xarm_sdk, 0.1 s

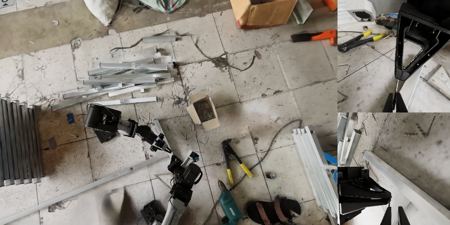R 244 -70 100, 15 69 -71, 26 -72 -65, 10. L 240 -30 84, 38 -90 -22, -92 -39 0, 6. Camera 229 -34 1169, 11 16 -98, 84 -54 0
right.set_servo_cartesian([244.3, -69.6, 100.0, -137.3, -16.5, 5.0])
right.set_gripper_position(93)
left.set_servo_cartesian([239.8, -29.6, 83.9, -179.1, -77.3, -68.1])
left.set_gripper_position(57)

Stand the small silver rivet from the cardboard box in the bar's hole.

right.set_servo_cartesian([246.0, -66.5, 100.2, -136.9, -16.8, 5.4])
right.set_gripper_position(76)
left.set_servo_cartesian([235.6, -32.6, 88.6, -178.3, -78.3, -69.9])
left.set_gripper_position(0)
